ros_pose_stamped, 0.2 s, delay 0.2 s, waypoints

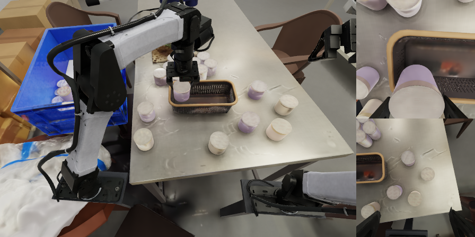R 274 -344 313, 47 1 -88, 0 -100 -1, 92. L 354 25 129, 10 4 -99, 13 -99 -3, 66. Camera -80 -1 562, 55 6 -83, 6 -100 -3
right_pose: {position: {x: 0.2744, y: -0.3436, z: 0.3127}, orientation: {x: -0.970, y: -0.001, z: -0.242, w: 0.008}}
right_gripper: {position: 0.0918}
left_pose: {position: {x: 0.3536, y: 0.0252, z: 0.1289}, orientation: {x: -0.997, y: -0.062, z: -0.054, w: 0.016}}
left_gripper: {position: 0.0660}

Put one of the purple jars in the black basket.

right_pose: {position: {x: 0.2744, y: -0.3436, z: 0.3128}, orientation: {x: -0.970, y: -0.001, z: -0.242, w: 0.008}}
left_pose: {position: {x: 0.3499, y: 0.0261, z: 0.1193}, orientation: {x: -0.997, y: -0.056, z: -0.048, w: 0.020}}
left_gripper: {position: 0.0554}
